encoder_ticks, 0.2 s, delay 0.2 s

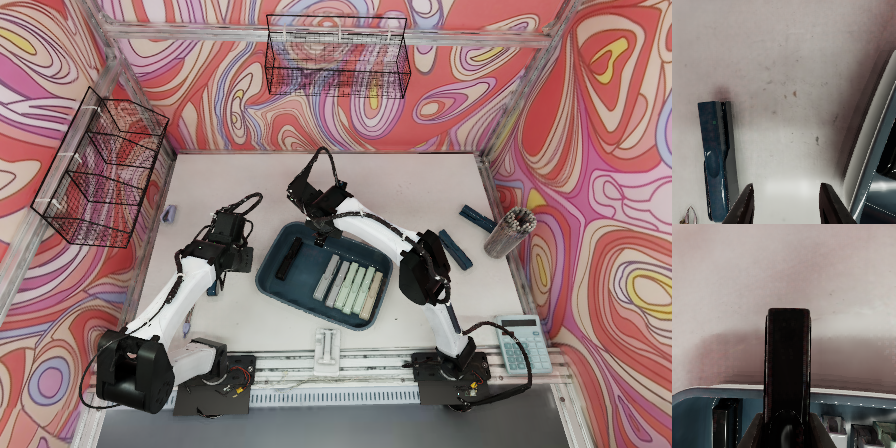R joints 48 126 115 -64 21 68, 368 14 120, 42 -7 -90, -37 -92 -11, 25. L joints -15 68 48 -45 -9 -8, 267 260 111, 43 4 -90, -7 -99 -8, 42. Camera -156 26 980, 52 -3 -85, -2 -100 3
2596,3477,3355,1316,2281,2827,25,1874,2825,2590,1537,1944,1961,42

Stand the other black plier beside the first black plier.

2680,3484,3414,1235,2326,2933,8,2040,2811,2550,1548,2024,2066,45
